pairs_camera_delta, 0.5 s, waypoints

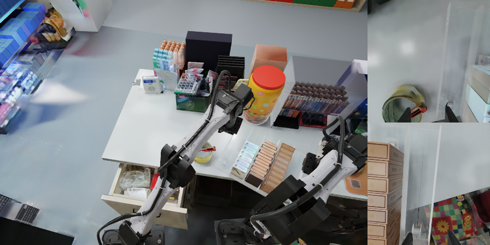R 454 171 766, 16 31 93, 89 36 -28, 33. L 168 24 864, 13 33 94, 89 37 -26, 34. Camera 889, -3 -57 -82

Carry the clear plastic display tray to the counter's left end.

R: position x=+6 y=+22 z=+22 rotation rx=-1.5 ry=+2.4 rz=+4.7 grip=+1 | L: position x=+27 y=+22 z=+37 rotation rx=-0.9 ry=+3.6 rz=+3.9 grip=-1
